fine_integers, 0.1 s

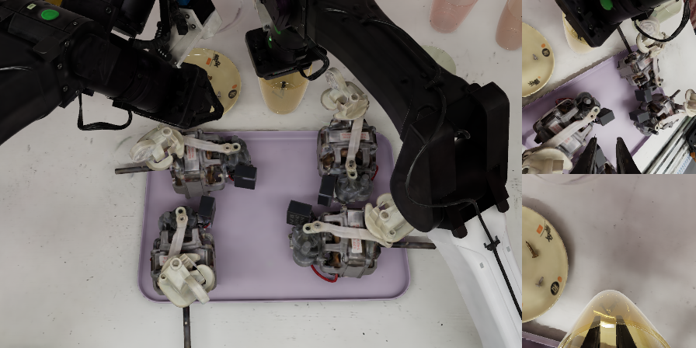R 507 -31 74, 32 10 -94, 33 -95 1, 12. L 350 60 190, 20 -55 -81, -50 -77 40, 16. Camera -2 1 728, 44 -1 -90, -1 -100 0
50689,-3101,7421,-30066,-5064,-5207,1233,35043,6019,18984,25091,-5998,4671,1583

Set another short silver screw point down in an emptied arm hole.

49666,-3472,10784,-30093,-4584,-5628,1140,37075,8240,18058,26568,-2824,3572,1494
